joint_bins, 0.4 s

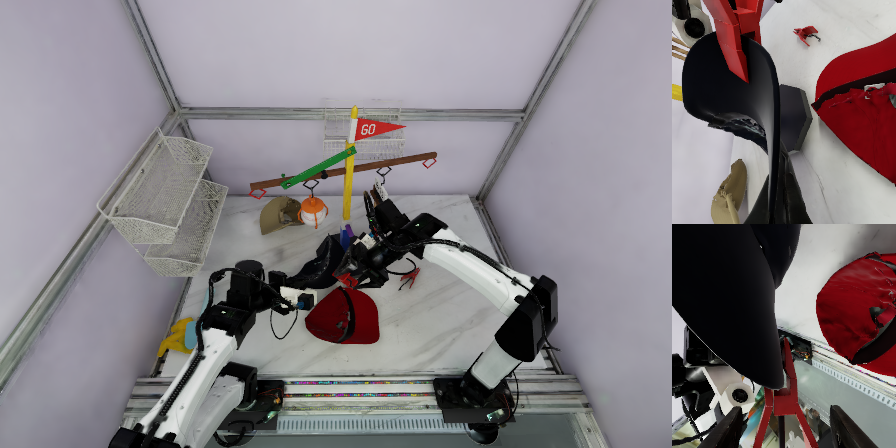R joints 40 96 91 -59 -42 58, 221 34 239, -20 72 -67, -21 -70 -69, 61. L joints -12 46 30 -18 34 78, 237 151 181, 53 -71 -46, -67 -3 -74, 7. Camera -130 74 885, 64 -2 -77, -1 -100 1

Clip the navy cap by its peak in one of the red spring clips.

118 127 145 91 119 107 172 128 128 128 128 128 128 0
